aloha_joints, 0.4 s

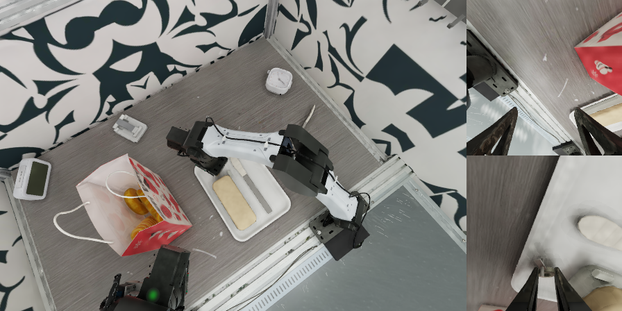R joints 35 132 106 -63 0 100, 363 -54 22, -1 -1 -100, -91 -42 2, 24. L joints -48 68 56 -79 -2 -104, 119 183 138, 1 4 -100, 83 -56 -1, 83. Camera 149 -10 747, 27 -17 -95, -55 -83 -1
[-0.841, 1.184, 0.980, -1.379, -0.041, -1.818, 0.90, 0.609, 2.308, 1.843, -1.108, 0.000, 1.741, 0.26]

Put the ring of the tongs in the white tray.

[-0.841, 1.184, 0.980, -1.379, -0.041, -1.818, 0.91, 0.611, 2.309, 1.838, -1.107, 0.000, 1.745, 0.21]
